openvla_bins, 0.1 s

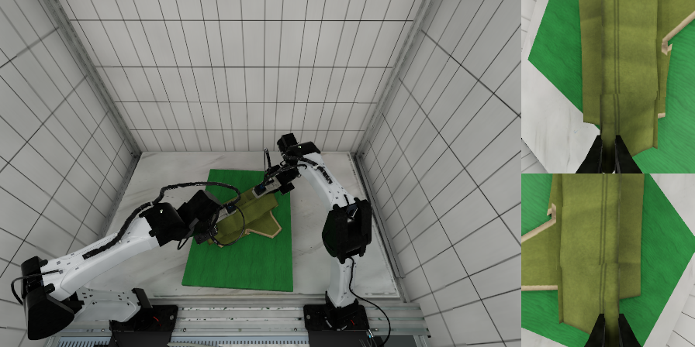R 25 62 839, -52 51 68, -55 -81 20, 11. L -165 157 750, 13 14 98, 48 86 -18, 11. Camera 886, 0 -63 -78

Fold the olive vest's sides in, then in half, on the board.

129 119 114 139 125 136 0 128 116 116 139 125 136 0
